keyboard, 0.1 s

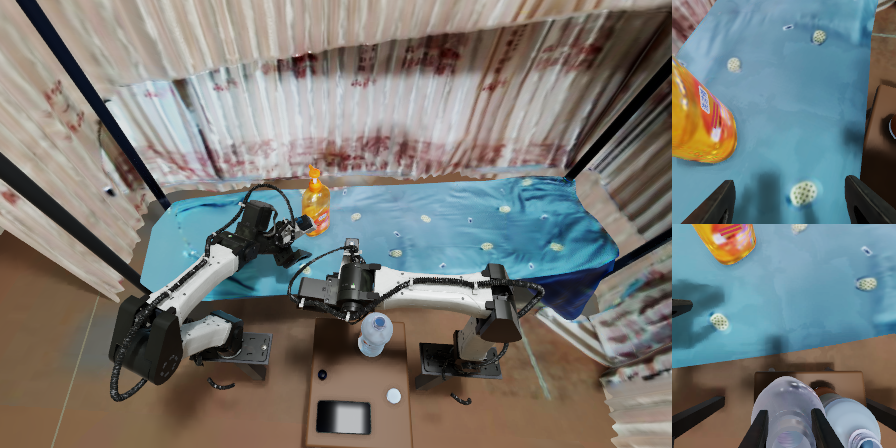R 43 737 321, 3 80 59, 100 0 -5, 27. L -76 786 455, 68 65 36, 39 10 -92, 69. Camera 1385, 2 83 55, 100 -2 0

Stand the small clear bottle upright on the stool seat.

R> a10 s10 q1 x27 L> a1 r2 w3 q1 l1
